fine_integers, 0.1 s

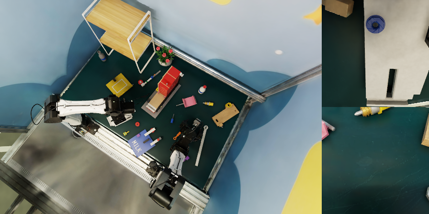R 370 -318 52, 81 -10 -58, -8 -100 6, 91. L 167 132 98, -9 20 -98, -48 -87 -13, 92. Camera 183 -180 1007, 18 11 -98, 53 -84 1
37026,-31787,5249,27102,-627,13999,9118,16693,13162,9780,-28709,7216,2089,9180

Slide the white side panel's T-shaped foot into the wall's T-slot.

37028,-31787,5252,27101,-627,14000,9118,15282,12998,10247,-28221,7300,3224,9180
